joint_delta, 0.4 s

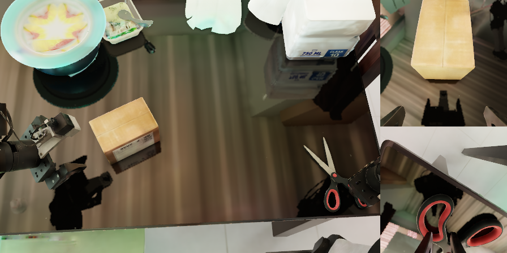R joints -38 80 43 -52 1 109, 165 -433 32, 0 0 -100, -54 84 -1, 22. L joints 0 73 41 -33 40 54, 269 212 99, 32 -63 -71, -88 -47 1, 92. Camera -4 -4 858, 38 -5 -92, -6 -100 4

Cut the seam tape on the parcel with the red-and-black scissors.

R501503489513500501501 L500500500500500500501
